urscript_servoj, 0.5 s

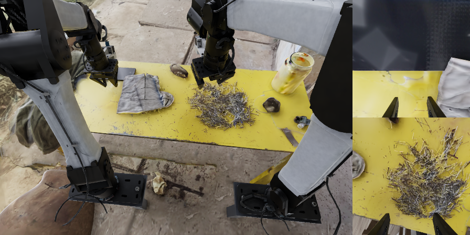R joints 33 104 86 -66 3 12, 308 -44 113, 11 1 -99, 34 -94 3, 60. L joints 14 117 85 -60 1 12, 358 315 29, -5 -3 -100, 2 -100 3, 40. Camera -75 13 542, 51 7 -86, 8 -100 -3
servoj([0.5755, 1.8221, 1.4949, -1.1537, 0.0580, 0.2166]) # right
rq_move(93) # right
servoj([0.2461, 2.0481, 1.4772, -1.0515, 0.0191, 0.2171]) # left
rq_move(147) # left

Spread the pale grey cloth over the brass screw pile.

servoj([0.1562, 1.6034, 1.1948, -1.0701, 0.1498, -0.6456]) # right
rq_move(61) # right
servoj([0.2381, 2.1833, 1.6280, -1.0325, 0.0098, 0.2162]) # left
